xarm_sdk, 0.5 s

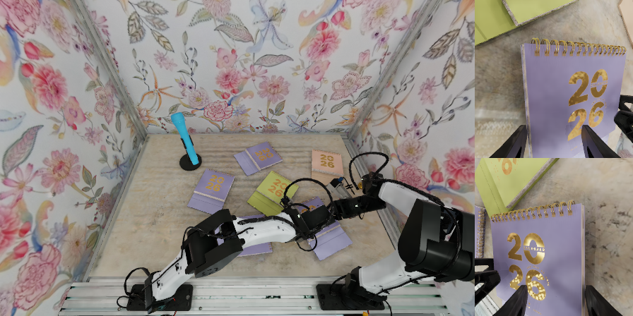R 267 -300 61, 14 54 -83, 33 -81 -48, 56. L 224 -196 56, 40 -37 -83, 34 -79 52, 53. Camera -61 60 798, 64 0 -77, 0 -100 0
right.set_servo_cartesian([266.8, -300.0, 60.9, -149.9, -16.8, 12.4])
right.set_gripper_position(517)
left.set_servo_cartesian([223.7, -196.0, 56.0, 148.3, -11.1, 30.0])
left.set_gripper_position(490)

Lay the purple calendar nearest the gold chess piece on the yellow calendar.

right.set_servo_cartesian([238.5, -270.4, 93.0, -142.5, -14.1, 10.7])
right.set_gripper_position(513)
left.set_servo_cartesian([215.2, -203.5, 104.1, 143.0, -10.1, 31.2])
left.set_gripper_position(486)
